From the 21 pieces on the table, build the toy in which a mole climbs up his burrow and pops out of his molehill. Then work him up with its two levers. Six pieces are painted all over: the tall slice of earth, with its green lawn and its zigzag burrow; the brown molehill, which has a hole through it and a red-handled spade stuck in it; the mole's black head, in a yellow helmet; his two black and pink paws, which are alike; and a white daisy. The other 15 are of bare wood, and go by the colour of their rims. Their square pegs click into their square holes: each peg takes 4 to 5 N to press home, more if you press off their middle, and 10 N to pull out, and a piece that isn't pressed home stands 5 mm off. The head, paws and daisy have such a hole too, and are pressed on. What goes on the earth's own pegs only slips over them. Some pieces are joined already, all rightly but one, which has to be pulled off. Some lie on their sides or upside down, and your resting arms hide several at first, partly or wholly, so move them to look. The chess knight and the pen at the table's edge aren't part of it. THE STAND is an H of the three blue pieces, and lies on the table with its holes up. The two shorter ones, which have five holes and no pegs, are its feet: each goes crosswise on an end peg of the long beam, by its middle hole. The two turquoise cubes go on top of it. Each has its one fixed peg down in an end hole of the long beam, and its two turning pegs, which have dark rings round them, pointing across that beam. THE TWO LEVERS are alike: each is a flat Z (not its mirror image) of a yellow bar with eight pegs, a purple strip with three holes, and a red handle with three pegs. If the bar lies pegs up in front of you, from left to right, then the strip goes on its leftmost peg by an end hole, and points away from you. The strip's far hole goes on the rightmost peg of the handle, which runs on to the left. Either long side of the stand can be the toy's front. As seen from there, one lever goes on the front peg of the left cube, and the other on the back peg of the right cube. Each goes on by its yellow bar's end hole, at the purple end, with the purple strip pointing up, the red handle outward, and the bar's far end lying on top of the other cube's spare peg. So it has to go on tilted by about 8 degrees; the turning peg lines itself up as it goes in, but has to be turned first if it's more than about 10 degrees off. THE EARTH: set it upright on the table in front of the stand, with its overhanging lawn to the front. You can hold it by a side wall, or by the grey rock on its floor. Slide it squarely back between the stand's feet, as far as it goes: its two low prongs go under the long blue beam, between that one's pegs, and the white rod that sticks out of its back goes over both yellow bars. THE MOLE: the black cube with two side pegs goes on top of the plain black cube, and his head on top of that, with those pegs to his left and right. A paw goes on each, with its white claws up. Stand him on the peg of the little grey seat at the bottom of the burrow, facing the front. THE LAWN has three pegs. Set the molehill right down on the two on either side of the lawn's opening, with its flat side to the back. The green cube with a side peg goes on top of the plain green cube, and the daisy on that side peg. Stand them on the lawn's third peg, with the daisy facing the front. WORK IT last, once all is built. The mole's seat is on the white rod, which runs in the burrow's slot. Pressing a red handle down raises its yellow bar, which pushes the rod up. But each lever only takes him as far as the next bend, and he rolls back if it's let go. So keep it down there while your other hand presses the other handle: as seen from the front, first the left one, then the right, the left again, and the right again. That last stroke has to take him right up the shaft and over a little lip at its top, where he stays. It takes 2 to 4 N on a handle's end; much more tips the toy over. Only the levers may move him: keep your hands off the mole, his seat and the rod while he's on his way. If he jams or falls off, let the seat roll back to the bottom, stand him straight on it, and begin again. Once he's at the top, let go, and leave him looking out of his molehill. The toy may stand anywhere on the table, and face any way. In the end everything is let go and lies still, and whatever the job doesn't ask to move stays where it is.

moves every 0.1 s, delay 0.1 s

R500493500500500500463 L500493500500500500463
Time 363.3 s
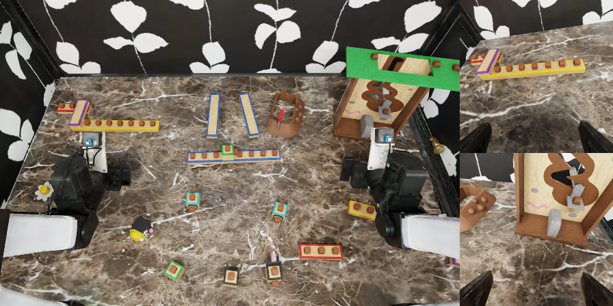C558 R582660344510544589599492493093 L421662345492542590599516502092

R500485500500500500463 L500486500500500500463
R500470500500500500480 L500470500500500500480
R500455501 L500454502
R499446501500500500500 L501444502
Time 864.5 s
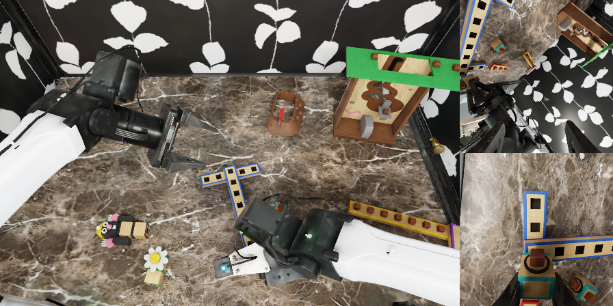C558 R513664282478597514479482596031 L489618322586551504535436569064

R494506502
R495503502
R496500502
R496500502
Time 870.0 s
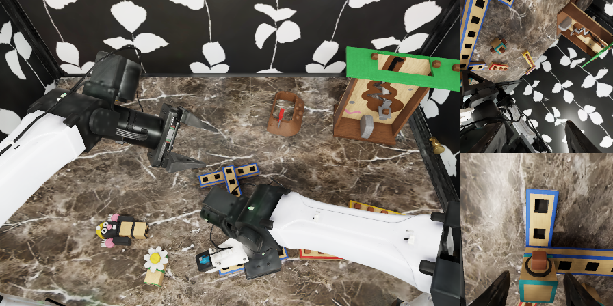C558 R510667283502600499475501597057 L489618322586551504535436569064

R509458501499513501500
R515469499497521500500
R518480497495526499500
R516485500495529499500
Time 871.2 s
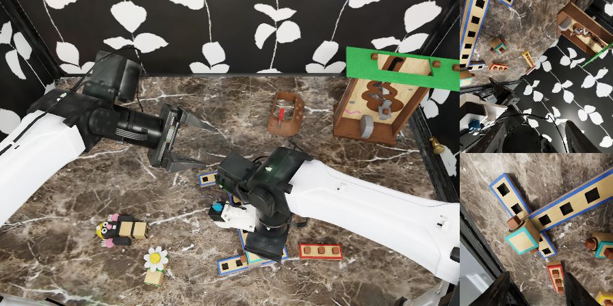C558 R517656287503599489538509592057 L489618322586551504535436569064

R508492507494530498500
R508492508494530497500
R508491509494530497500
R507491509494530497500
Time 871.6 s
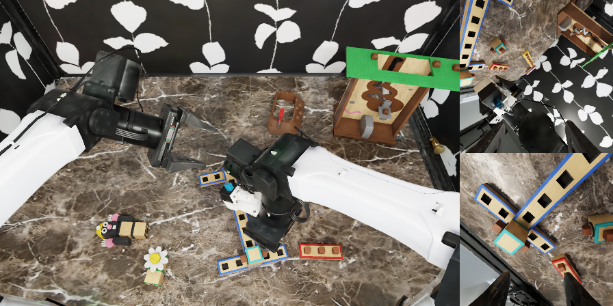C558 R519656291502599483562512578057 L489618322586551504535436569064

R507491510494530497500
R508491510494530497500
R508492512494529497500
R508492512494529497500
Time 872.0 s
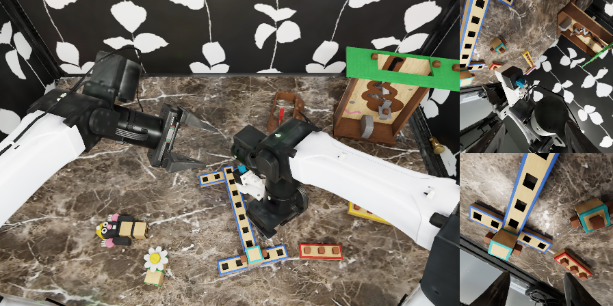C558 R520655295500598479581513557057 L489618322586551504535436569064

R508492513494529496500
R508492514493529496500
R509492515493529496500
R510493515493530496500
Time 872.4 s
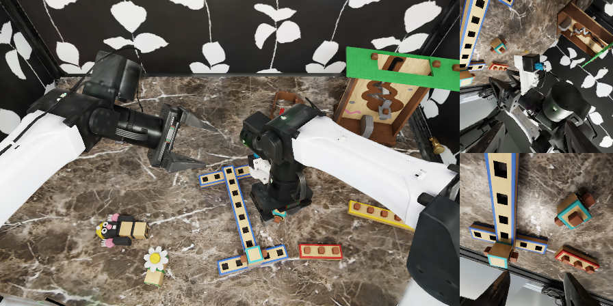C558 R522655301497597474594512533057 L489618322586551504535436569064

R510493515493529495500
R510493516493529495500
R510493518492529495500
R511494518492529495500
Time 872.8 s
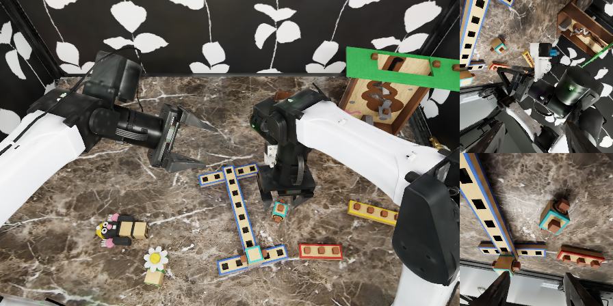C558 R524656307494595470599508506057 L489618322586551504535436569064

R512494518492528495500
R511494515492525495500
R509493509493519496500
R506497503495514497500
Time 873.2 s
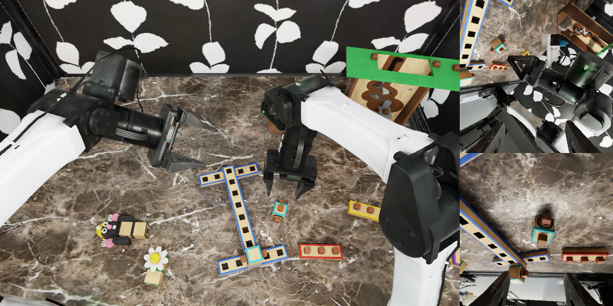C558 R527657315490594467598504481057 L489618322586551504535436569064

R505500498496510498500
R504502498496508499500
R505504498496508499500
R505505499497507499500
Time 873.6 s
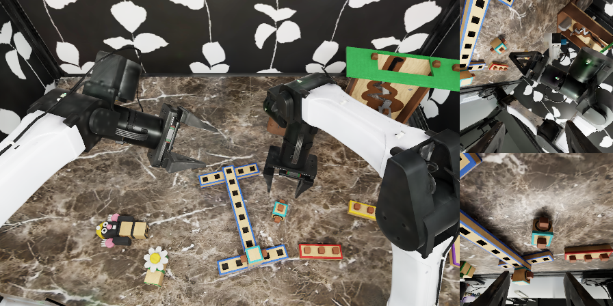C558 R527658316489593465596502473057 L489618322586551504535436569064

R505505498498505499500
R503506498499504499500
R503506497499503500500
R503503498499503500500
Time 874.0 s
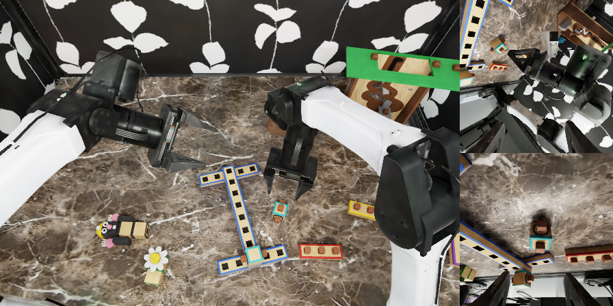C558 R528660316489593464596500471057 L489618322586551504535436569064

R503501498
R503498499
R503498499
R503498498
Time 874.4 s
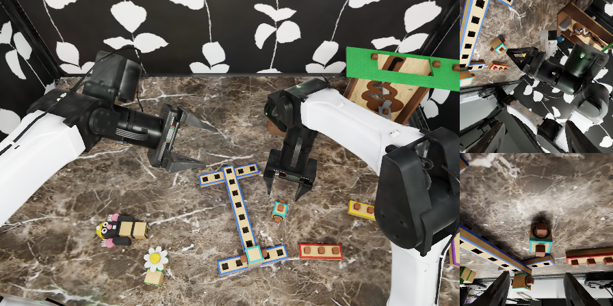C558 R528661316488593465595501470057 L489618322586551504535436569064

R503498498
R503498498
R503498498
R503498498
R503498498
R503497499
R502497499
R501497499
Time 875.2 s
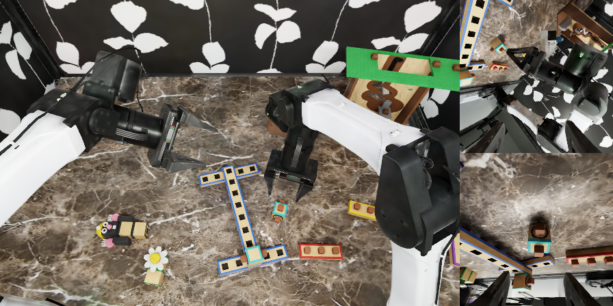C558 R528661316488592464595500469057 L489618322586551504535436569064

R501497499
R501503497
R501510496
R501518495
R499520497
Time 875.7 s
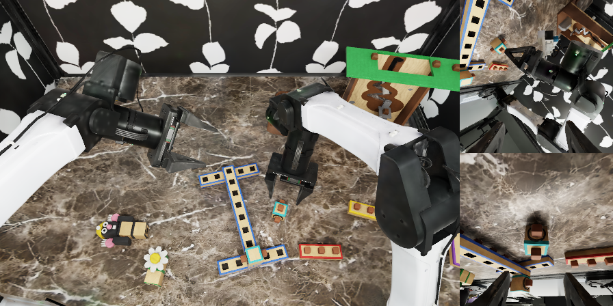C558 R529664314489592462595499468057 L489618322586551504535436569064

R497515500
R495513502503500502500
R495511503503500502500
R496511502
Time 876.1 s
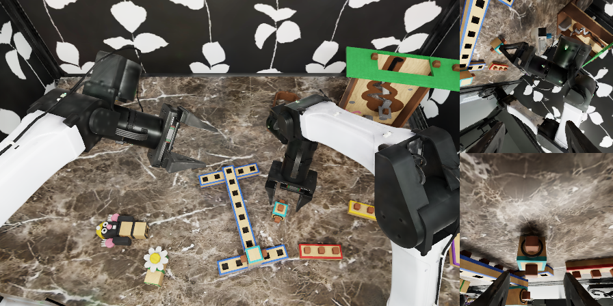C558 R529669313488592462595499468057 L489618322586551504535436569064

R497509501
R497509501
R497510500
R497511499
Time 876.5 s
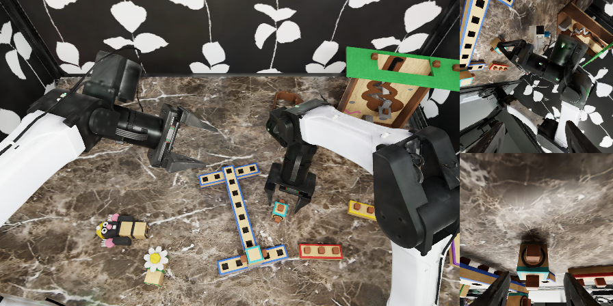C558 R529672313487592463594500467057 L489618322586551504535436569064

R497510499
R497509499
R497506500
R497504499
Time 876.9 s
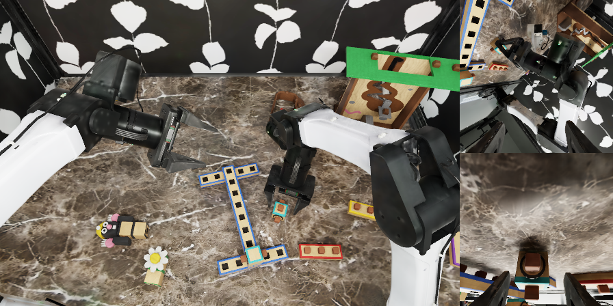C558 R529674313487592464594500467057 L489618322586551504535436569064

R498503499
R498503498
R498503498
R498502498
R498502498
R498502499
R498502498
R498502498
R498502498
R498502499
R498502499
R496503498
R495503498
R495503498
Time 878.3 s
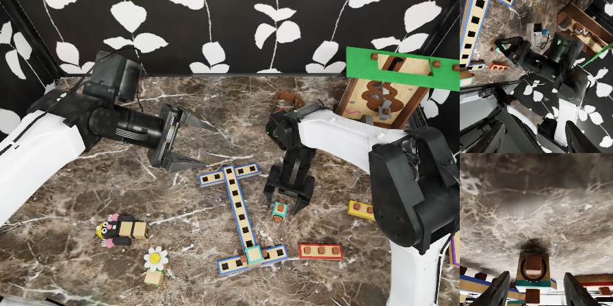C558 R529675313487592464594500467057 L489618322586551504535436569064

R497503498
R498502499
R498502499
R498502499
R498502499
R498502499
R499501499
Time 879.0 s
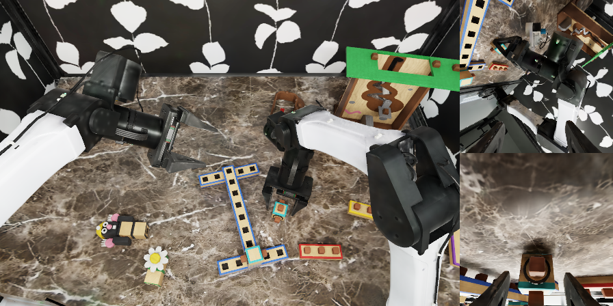C558 R528675312487592464594500467057 L489618322586551504535436569064

hold
hold
hold
R500500500499500500460 L500499499503502500491
R500500500499500500460 L501499498505504499491
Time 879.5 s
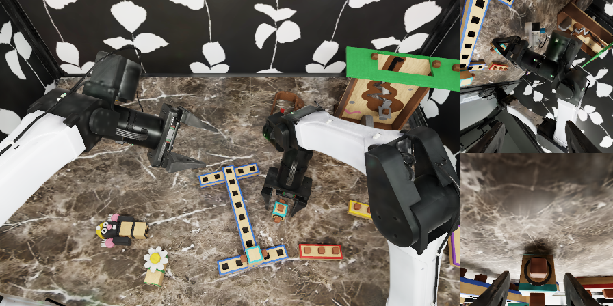C558 R527675312487592464595500467048 L489618322586551504535436569063

R500500500500500500461 L501498496510508498494
R500499500500500500471 L502497494514511498500
R500499500500500500471 L503496492518514497500
R500499500500500500471 L503495490521515497500
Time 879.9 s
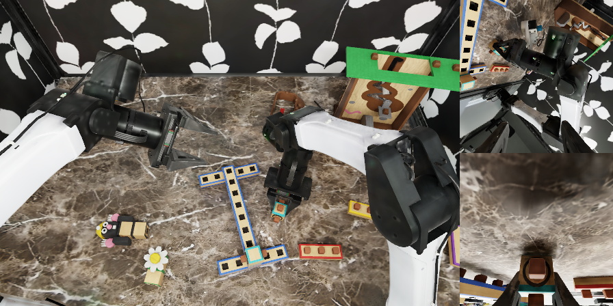C558 R527675312487592463595500467030 L489618321587550503538430561056

R500491500 L503495490522517496500
R500482500 L502494489523517496500
R500469500502499502490 L502494488524518496500
R500457501505498504490 L502495487523518496500
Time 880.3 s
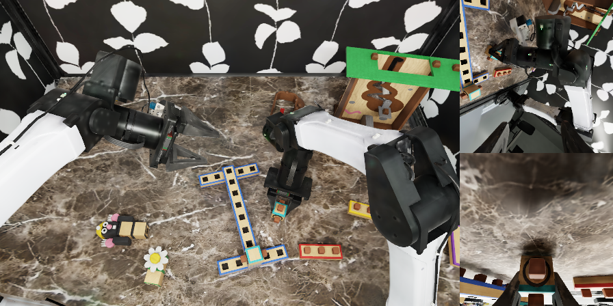C558 R528675312487592463595500467030 L490616320588547500543419539056

R499458501512495509490 L502494486524518496500
R498461502518493514490 L503494486524518496500
R498469501521491516490 L503493486524518496500
R496477503522491517490 L504492486524519495500
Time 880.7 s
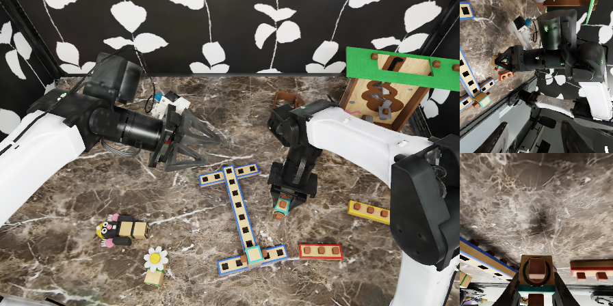C558 R528666311482594470595509471030 L490616318589545496545412514056

R492480508524490518490 L504490486524519495500
R490479510526490519490 L504490487525519495500
R489475512527490520490 L504492488524519495500
R488473512527490521490 L505494487523519496500
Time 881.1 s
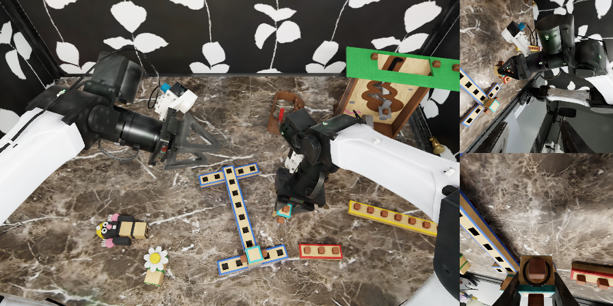C558 R527663308471594484595526482030 L490614315590543492542410486056

R488471513528490521490 L505494487523519496500
R487471512528490521490 L504494486523519496500
R486469511528490520490 L504493486523519495500
R486467511528490521490 L503494487523519495500
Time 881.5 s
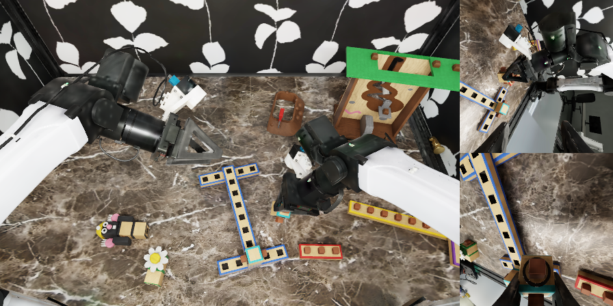C558 R526658306456590499590544497030 L491612313589543487535416460056

R485465511529490521490 L504494487523519495500
R485464510529490521490 L504494486523519495500
R484462509529490521490 L504494486523519495500
R484460509530490521490 L503494486523519495500
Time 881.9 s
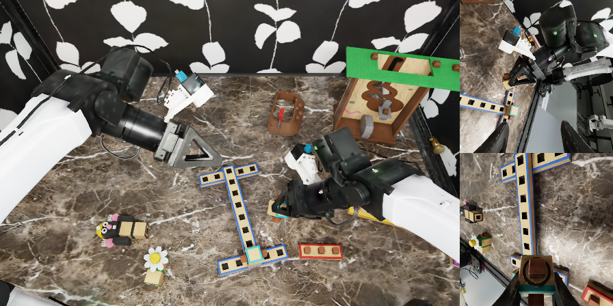C558 R523653305441580512581557513030 L492611310588544482524427436056

R485458508530490521490 L503494486522519495500
R485457508530490521490 L503495486522519496500
R485455507531490522490 L502495486522518496500
R485455506531490522490 L502496487521517497500
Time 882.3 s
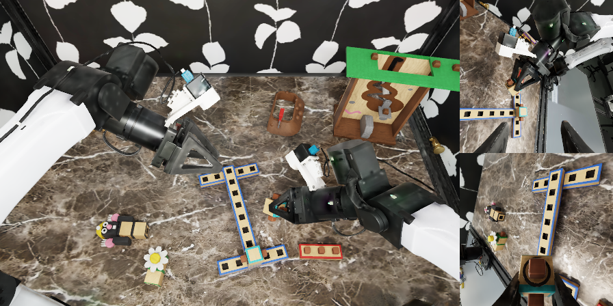C558 R520647303428566521569566531030 L493609308586545477508443419056

R485453505532490522490 L502498488519516497500
R485451505532490522490 L503500489517514498500
R486449504533491522490 L508506489512510500500
R487448503533491522490 L513510489507507501500
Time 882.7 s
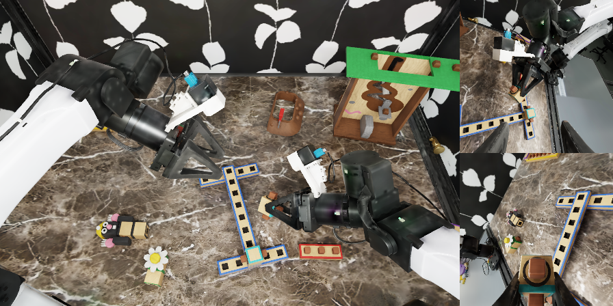C558 R517642302416548526554569549030 L495607306585546474494460409056

R488447501533491522490 L512510491504504501500
R488446500533491522490 L509510494
R490446499533491522490 L503507497
R491447498532492522490 L501503498
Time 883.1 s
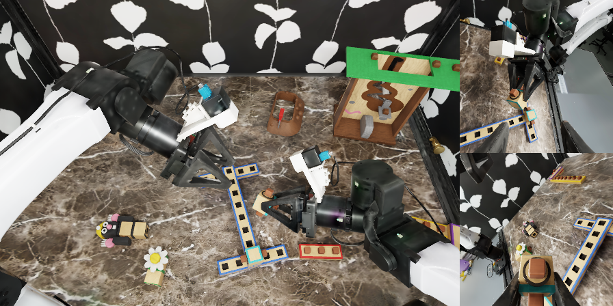C558 R514635301408528526538564566030 L498610303583547471489463408056

R493453499527494518490 L500501497
R495458498525494516490 L499501496
R496459498524495515490 L499501495
R497463497522496514490 L499501495
